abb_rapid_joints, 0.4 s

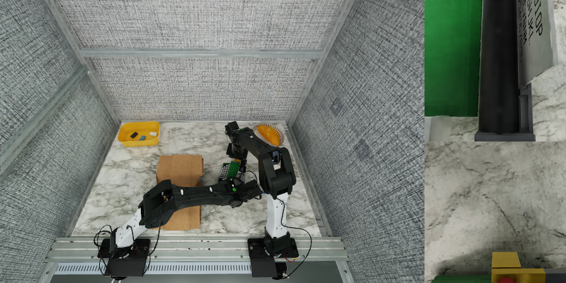R joints 18 117 91 -53 8 34, 418 -189 73, 22 -8 -97, -28 -96 1, 25. L joints -72 131 106 -40 -32 -49, 241 -178 77, 60 -18 -78, -29 -96 0, 21. Camera -125 -52 873, 63 -1 -78, 0 -100 0
T_ROB_R: MoveAbsJ [18.2,116.9,91.0,-52.7,8.0,34.3], vmax, fine, tool0;
T_ROB_R: g_MoveTo 24.8;
T_ROB_L: MoveAbsJ [-72.4,131.4,106.3,-40.2,-31.5,-49.2], vmax, fine, tool0;
T_ROB_L: g_MoveTo 20.8;

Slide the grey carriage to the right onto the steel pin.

T_ROB_R: MoveAbsJ [18.2,116.6,92.4,-54.8,8.1,34.4], vmax, fine, tool0;
T_ROB_R: g_MoveTo 24.9;
T_ROB_L: MoveAbsJ [-72.5,131.4,106.5,-41.0,-30.8,-49.3], vmax, fine, tool0;
T_ROB_L: g_MoveTo 33.8;
